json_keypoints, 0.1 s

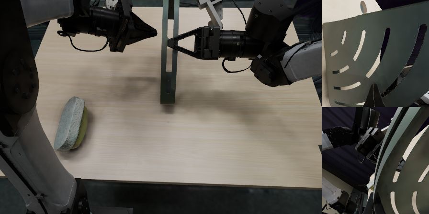R 351 132 170, -1 100 1, 68 1 -73, 2. L 402 183 153, 26 -86 -44, 9 -44 90, 0. Camera -47 131 555, 52 4 -85, 5 -100 -2
{"right": {"points": [351.8, 12.3, 168.2, 343.0, 132.1, 177.7, 358.2, 132.4, 161.4]}, "left": {"points": [370.4, 285.8, 206.5, 402.9, 178.6, 162.2, 401.2, 187.4, 144.2]}}

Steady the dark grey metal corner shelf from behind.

{"right": {"points": [348.9, 10.1, 153.8, 341.0, 130.1, 161.2, 354.4, 130.2, 146.3]}}
